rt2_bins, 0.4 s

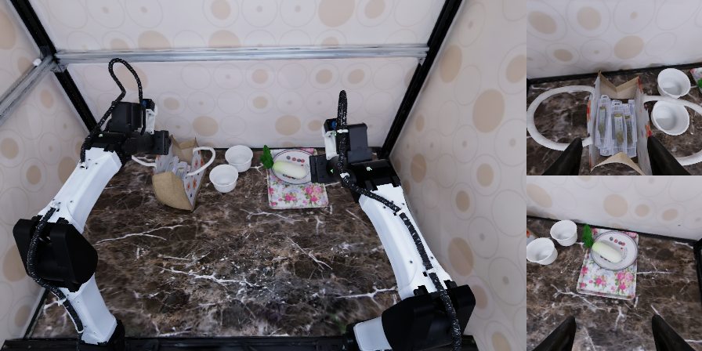R 393 -236 303, 74 12 -66, 17 -99 1, 71. L 519 241 275, 76 -8 -65, -10 -99 0, 60. Camera -137 -69 882, 65 0 -76, -1 -100 0

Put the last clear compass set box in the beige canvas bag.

1 128 128 128 128 128 128 61 128 128 128 128 128 128 94
